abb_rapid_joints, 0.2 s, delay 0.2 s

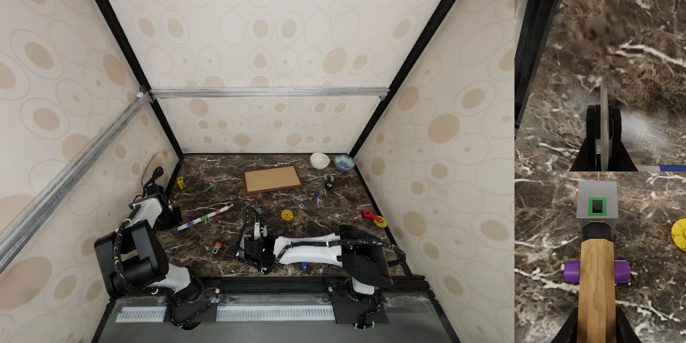R joints 77 110 69 -35 38 65, 188 48 60, 63 5 -78, 10 -100 2, 28. L joints 27 88 53 -47 -3 -1, 244 439 62, 9 11 -99, 46 -88 -6, 20. Camera -55 64 799, 63 -1 -77, -1 -100 0
T_ROB_R: MoveAbsJ [77.0,110.2,69.4,-34.7,37.9,65.1], vmax, fine, tool0;
T_ROB_R: g_MoveTo 27.7;
T_ROB_L: MoveAbsJ [26.6,87.9,52.7,-47.0,-3.3,-0.6], vmax, fine, tool0;
T_ROB_L: g_MoveTo 20.2;

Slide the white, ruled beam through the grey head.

T_ROB_R: MoveAbsJ [77.0,106.4,72.9,-40.3,38.4,64.9], vmax, fine, tool0;
T_ROB_R: g_MoveTo 0.0;
T_ROB_L: MoveAbsJ [26.5,87.2,52.7,-46.8,-3.5,-0.6], vmax, fine, tool0;
T_ROB_L: g_MoveTo 0.0;
